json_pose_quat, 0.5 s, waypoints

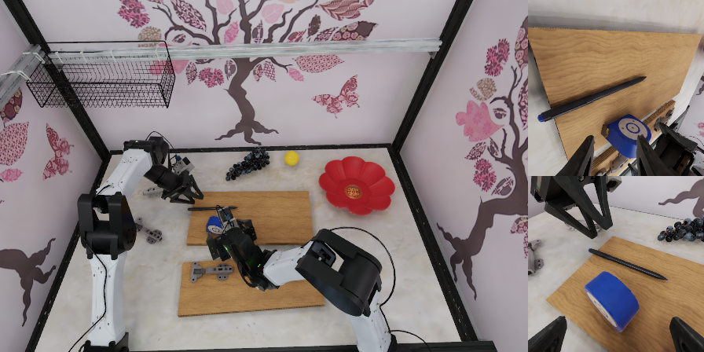R 349 69 80, 80 45 -41, 48 -88 -2, 92. L 459 166 93, -7 -63 -77, 0 -78 63, 37. Camera -115 -47 891, 63 -1 -77, -2 -100 -1
{"right": {"position": [0.349, 0.069, 0.080], "rotation": [0.144, -0.814, -0.202, -0.525], "gripper": 0.092}, "left": {"position": [0.459, 0.166, 0.093], "rotation": [0.334, 0.942, -0.013, -0.031], "gripper": 0.037}}

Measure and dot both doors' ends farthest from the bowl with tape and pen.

{"right": {"position": [0.354, 0.073, 0.101], "rotation": [0.223, -0.767, -0.302, -0.520], "gripper": 0.062}, "left": {"position": [0.461, 0.167, 0.090], "rotation": [0.384, 0.892, -0.229, 0.068], "gripper": 0.038}}
